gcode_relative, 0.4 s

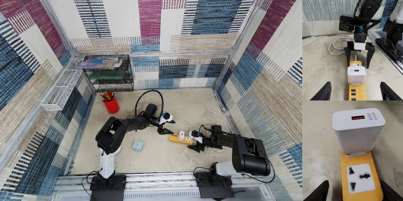R 220 -219 26, 29 75 -60, 93 -36 -1, 75. L 273 -91 140, -27 -93 -25, -96 28 3, 75. Camera -120 43 883, 65 0 -76, -3 -100 -2

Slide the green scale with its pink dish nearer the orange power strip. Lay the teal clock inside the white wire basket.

T1 G91 G1 X-3.0 Y-8.0 Z49.3 A0.0 B-0.3 C0.0 S75.6
T2 G91 G1 X-6.6 Y32.8 Z1.1 A13.1 B4.4 C9.0 S75.9
